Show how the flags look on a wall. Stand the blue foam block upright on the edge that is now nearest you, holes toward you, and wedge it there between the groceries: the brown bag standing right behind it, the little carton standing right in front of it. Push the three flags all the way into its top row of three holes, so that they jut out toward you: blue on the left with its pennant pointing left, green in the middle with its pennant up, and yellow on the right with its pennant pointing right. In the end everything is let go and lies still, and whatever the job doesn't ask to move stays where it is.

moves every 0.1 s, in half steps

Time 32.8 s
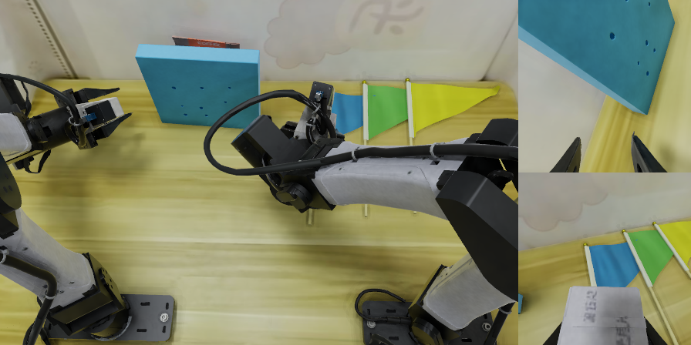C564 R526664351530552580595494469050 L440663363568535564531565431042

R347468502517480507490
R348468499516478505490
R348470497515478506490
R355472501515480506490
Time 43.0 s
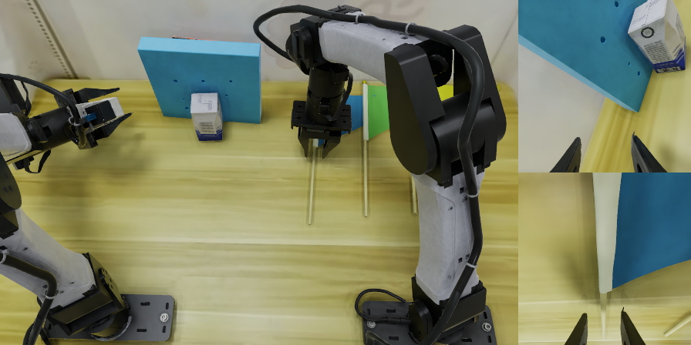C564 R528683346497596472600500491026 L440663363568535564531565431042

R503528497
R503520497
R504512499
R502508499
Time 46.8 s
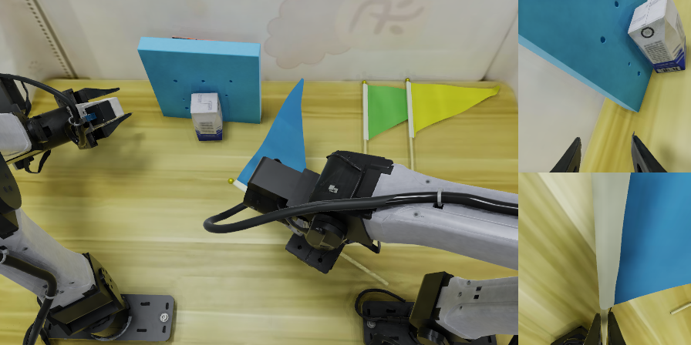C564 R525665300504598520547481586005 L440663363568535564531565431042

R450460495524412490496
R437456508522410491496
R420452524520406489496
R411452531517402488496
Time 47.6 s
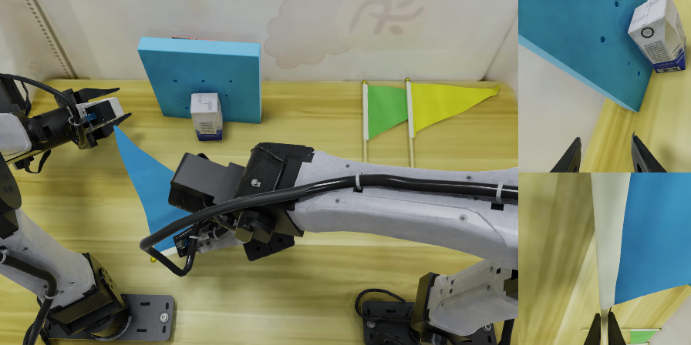C564 R499659308495596528459472587005 L440663363568535564531565431042

R392454569506398481496
R393456564506396481496
R395456564504396480496
R398458561503396478496
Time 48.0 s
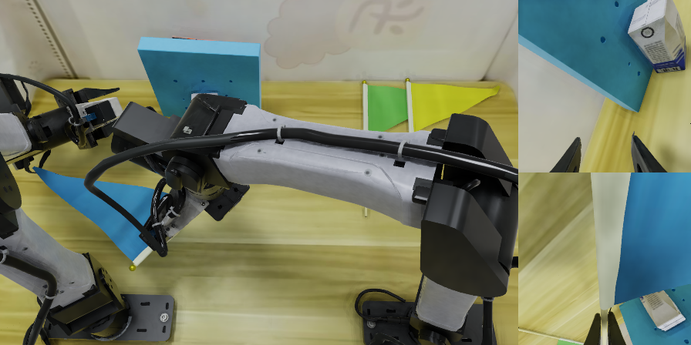C564 R481656319492596527421478557005 L440663363568535564531565431042

R402462555503406482496
R412466547503416484496
R428470538503432489496
R439474532504446492496
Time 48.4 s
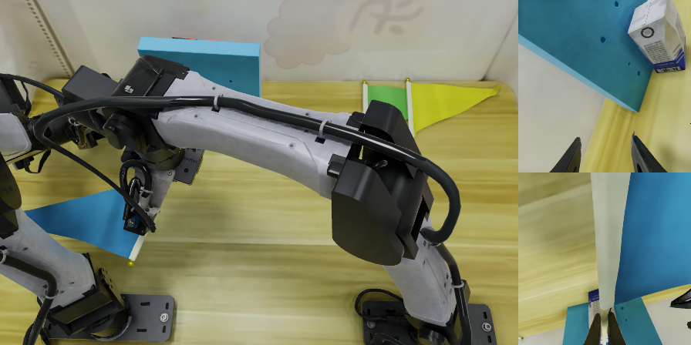C564 R467655327492597523404486524005 L440663363568535564531565431042

R453478524503464497496
R462484519502476499496
R473484513501486502496
R478484509501490502496
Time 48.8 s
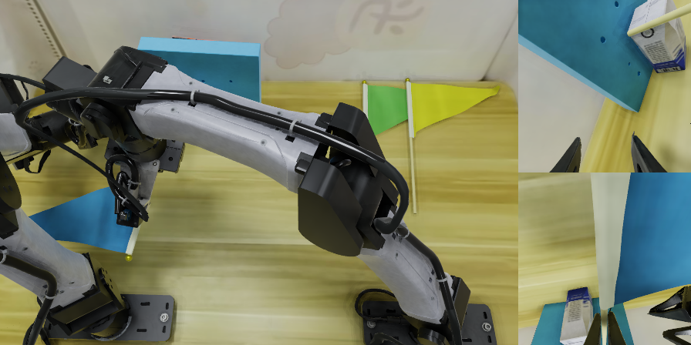C564 R461656330491597523402488513005 L440663363568535564531565431042

R487482506501494502496
R492480502
R498478501
R500476500
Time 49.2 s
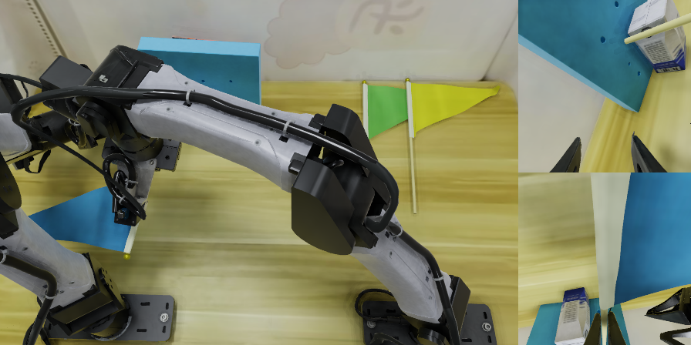C564 R460656331491597523401488512005 L440663363568535564531565431042

R498476501
R498478501
R498482501
R500490500
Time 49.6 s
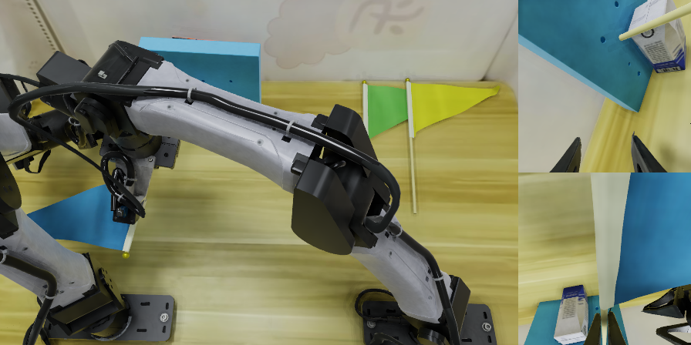C564 R460654331490597523401487511005 L440663363568535564531565431042

R502492499
R500494500
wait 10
R503498510503500501496
R506498517504500501496
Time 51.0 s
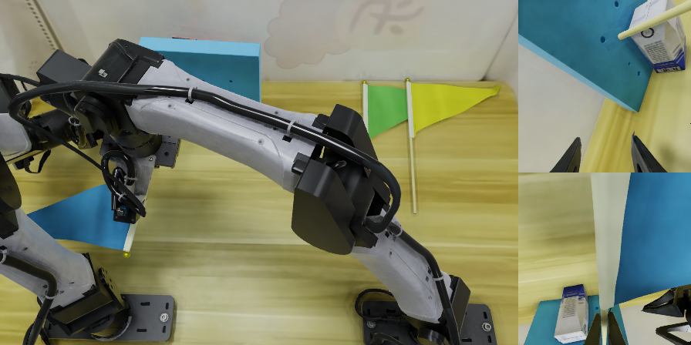C564 R460654331490597523401488511005 L440663363568535564531565431042

R508498525
R506494532
R502494525
R497494516
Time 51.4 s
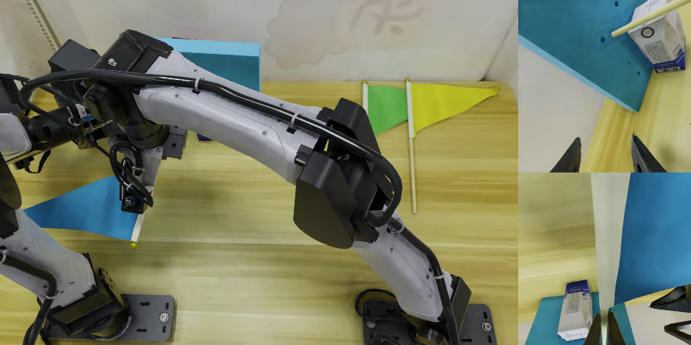C564 R462655334491597523401489511005 L440663363568535564531565431042

R492494507
R489494506
R489494506
R491494505
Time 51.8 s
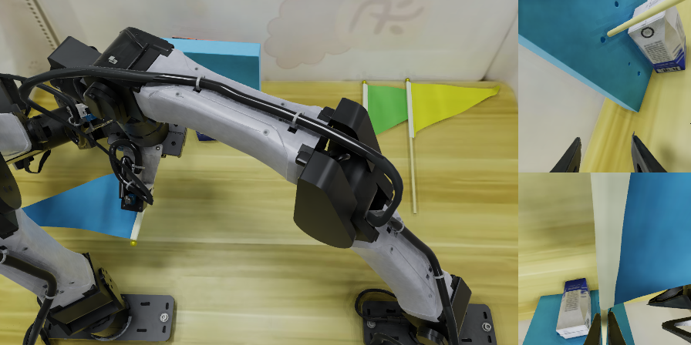C564 R462654335490597523401488511005 L440663363568535564531565431042

R492500502
R494502502
R496504501
R497506499
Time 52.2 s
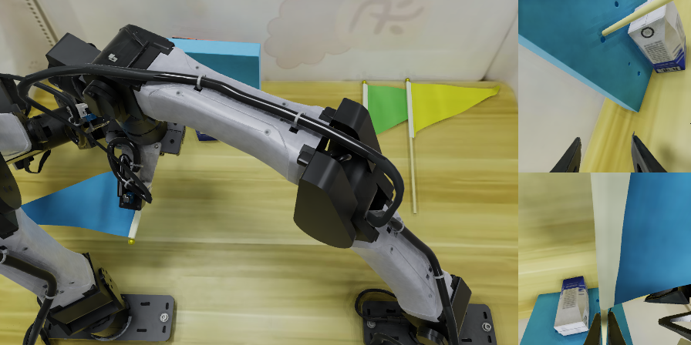C564 R461653335489596524401486510005 L440663363568535564531565431042

R499508498
R499508498
R499508498
R499508498
R500506500
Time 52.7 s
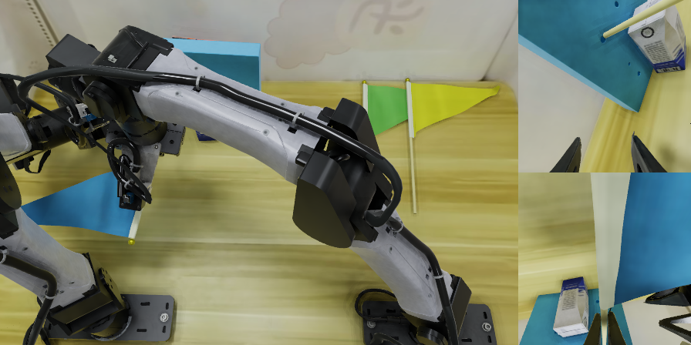C564 R461653335489597524401487510005 L440663363568535564531565431042

hold
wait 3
R498502501
R497504503
R497504505
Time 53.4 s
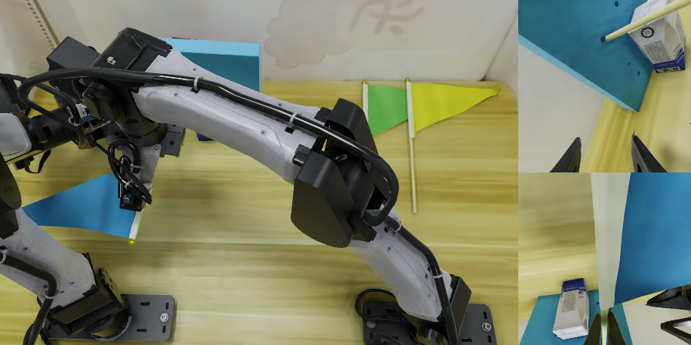C564 R461655335490597524401488510005 L440663363568535564531565431042

R497498505
R497494503
R499492503
R499494503
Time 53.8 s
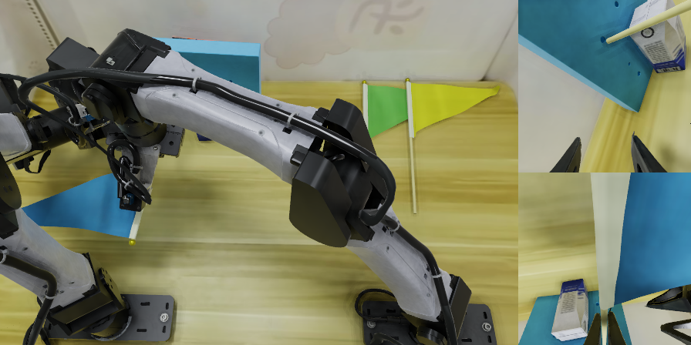C564 R461655336490597524401488510005 L440663363568535564531565431042

R499494503
R499494503
hold
hold
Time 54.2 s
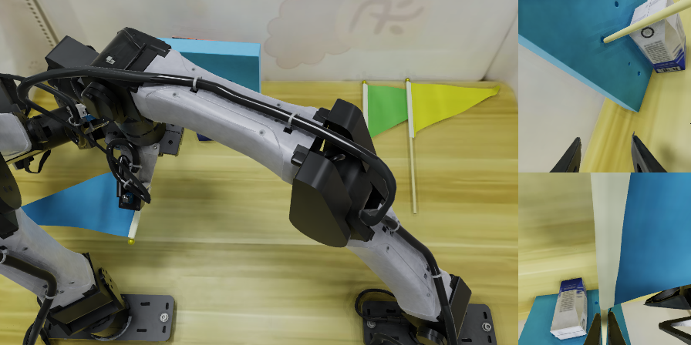C564 R460654336490597524401487510005 L440663363568535564531565431042

hold
R504500505
R505500509
R506500513
R506500517
R504500513
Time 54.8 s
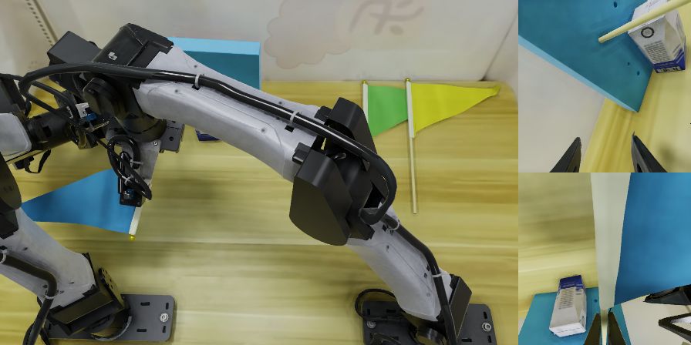C564 R460654337489596525401486510005 L440663363568535564531565431042

R505502509
R505504503
R505504503
R505504503
R505504503
R505504503
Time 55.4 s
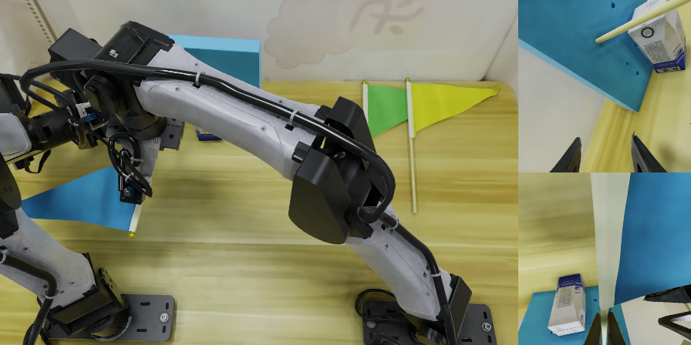C564 R460654338489596525401486510005 L440663363568535564531565431042

R503504501
R502502499
R504502499
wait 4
R501504497
R501506497
R503506497
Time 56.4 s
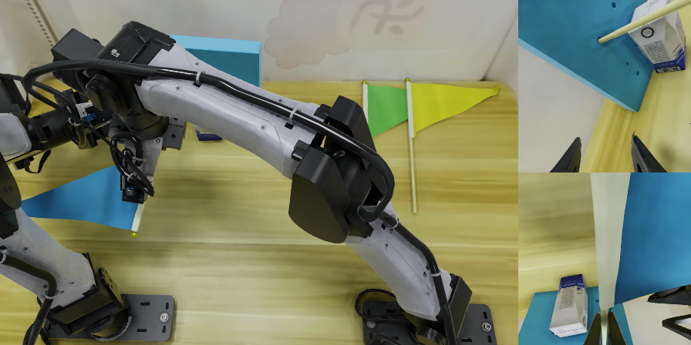C564 R461654338490596524401487510005 L440663363568535564531565431042

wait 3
R499498498
R497494499
R497494499
R496494499
R494494500
R494494500
R494494500
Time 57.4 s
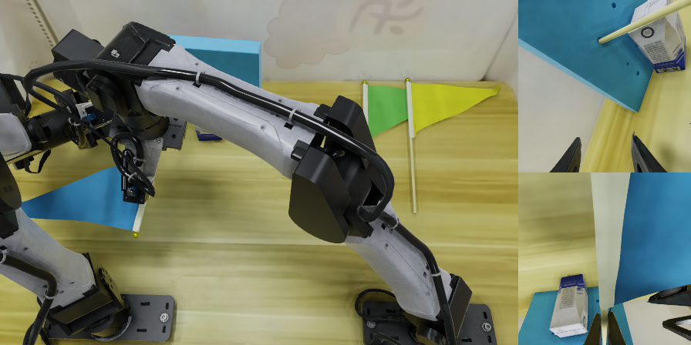C564 R461655338490596524401488510005 L440663363568535564531565431042

R494494500
R496496499
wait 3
R497502499
R497504499
R497504499
R499504498
hold
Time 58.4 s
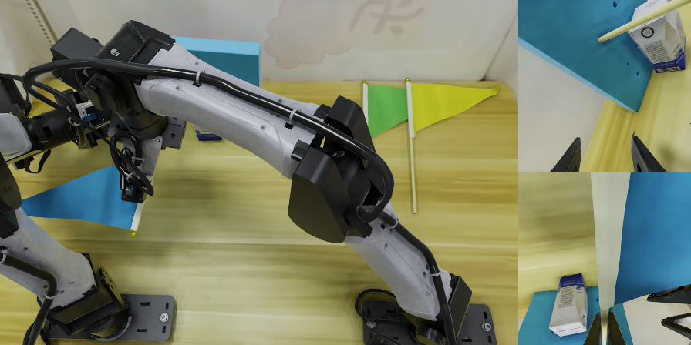C564 R461654339490596525401487510005 L440663363568535564531565431042

hold
hold
hold
R501500508
R504500518
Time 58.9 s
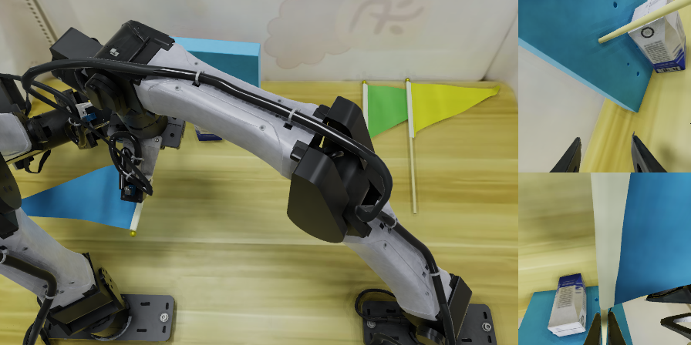C564 R460654339489596525401487510005 L440663363568535564531565431042

R504500524
R507498529
R509498533
R509498533
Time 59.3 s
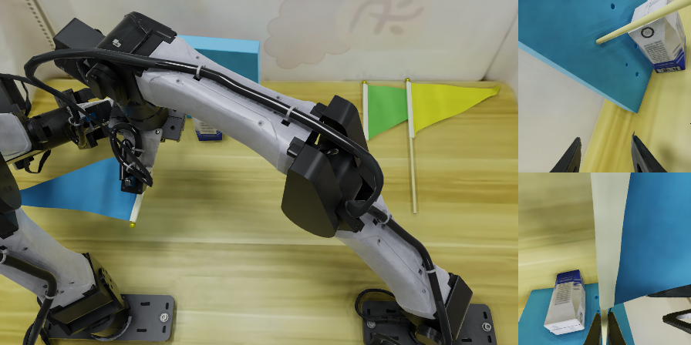C564 R461654342489596525402486511005 L440663363568535564531565431042

R507498523
R507500515
R505498509
R504498507
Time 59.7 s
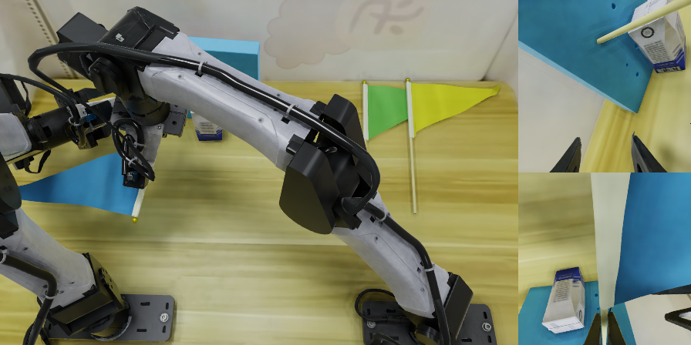C564 R461654344489596525402486511005 L440663363568535564531565431042

R504498507
R504500507
R504500507
R504500505
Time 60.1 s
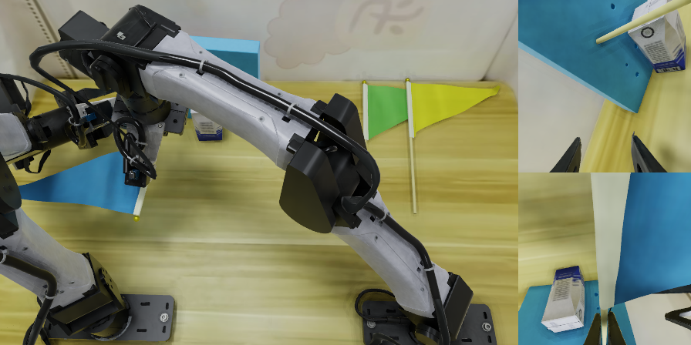C564 R461654345489596524401486510005 L440663363568535564531565431042

hold
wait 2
R501500502
R499498504
R500498506
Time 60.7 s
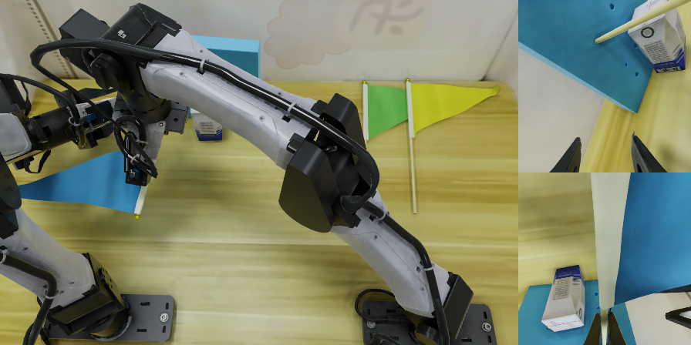C564 R461654345489596524401487510005 L440663363568535564531565431042

R499500509
R500500506
R499500504
hold
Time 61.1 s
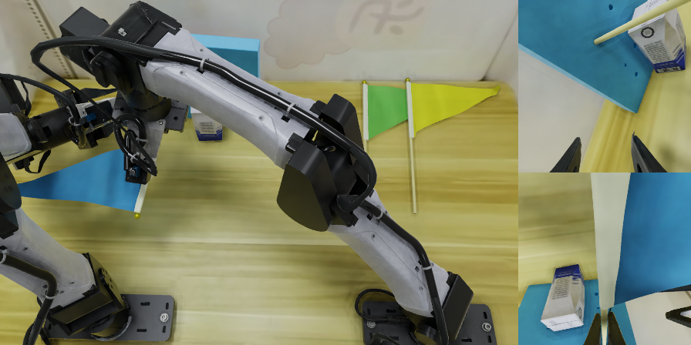C564 R461654345489596524401487510005 L440663363568535564531565431042

hold
hold
hold
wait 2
R501500502499502498522
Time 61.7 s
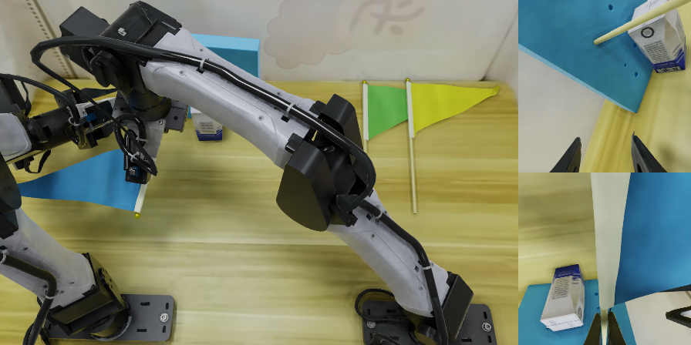C564 R461654346490597524401487510008 L440663363568535564531565431042

R501500502499502498522
R501500502500502500515
hold
R503502495
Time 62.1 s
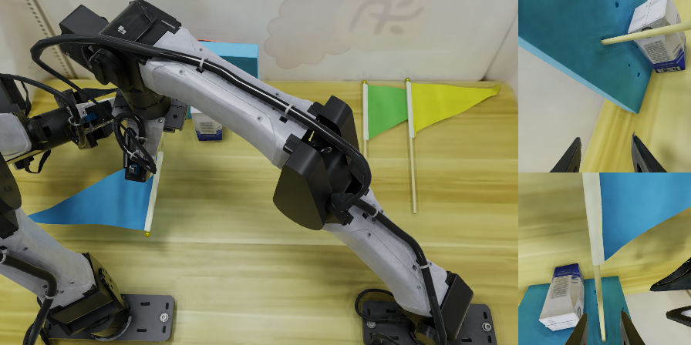C564 R461654346490597524401487510026 L440663363568535564531565431042

R503502495
R507478489504500507500
R511454484511500515500
R527426479512518523500
R540400474512534530500
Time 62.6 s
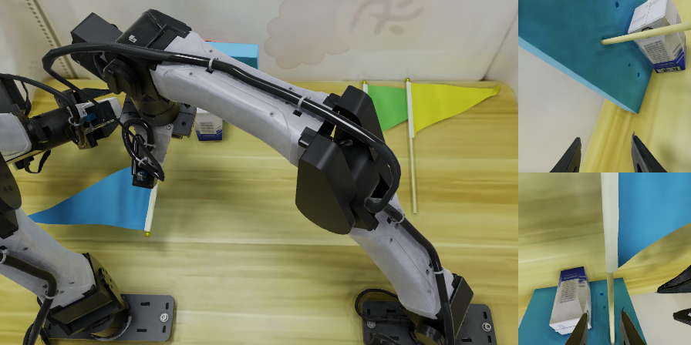C564 R465653344487596526402483514026 L440663363568535564531565431042

R551416475505556530500
R560446476498572526500
R565472479491584524500
R567480485489590525500
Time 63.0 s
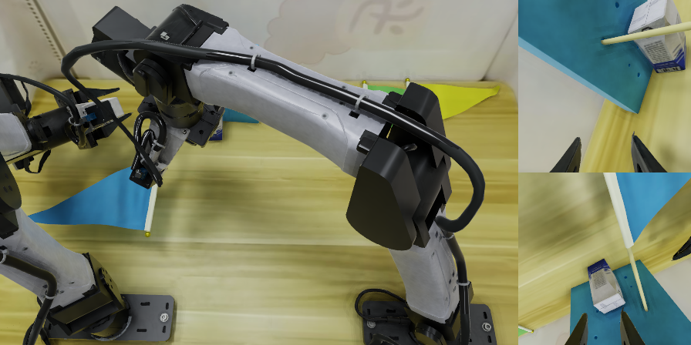C564 R475647339488595528414476545026 L440663363568535564531565431042

R568476488490594526500
R568470488492596528500
R570472488492596526500
R572476487489596525500
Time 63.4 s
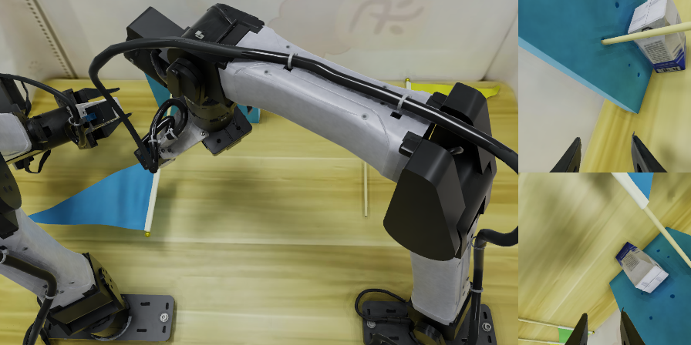C564 R486646338492596526445474580026 L440663363568535564531565431042

R574484488488596523500
R572488489488596521500
R573492491487594519500
R572496494485594520500
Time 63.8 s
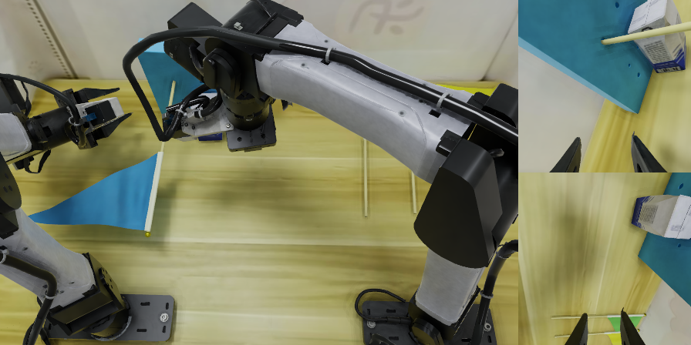C564 R500647337499598522490478597026 L440663363568535564531565431042

R573500497485594518500
R573504499484592516500
R572508502485592513500
R571510504485590511500
